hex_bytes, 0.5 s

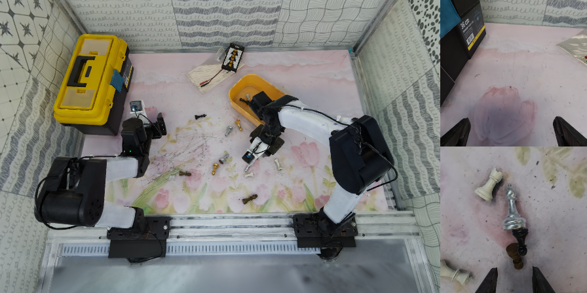R 132 802 292, -13 98 -17, -73 2 68, 34. L -274 762 410, -9 44 89, 100 0 10, 84. Camera 838, -1 93 36, 100 2 0

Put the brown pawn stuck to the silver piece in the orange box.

7E880A8807F88007F997F800800800800800800000
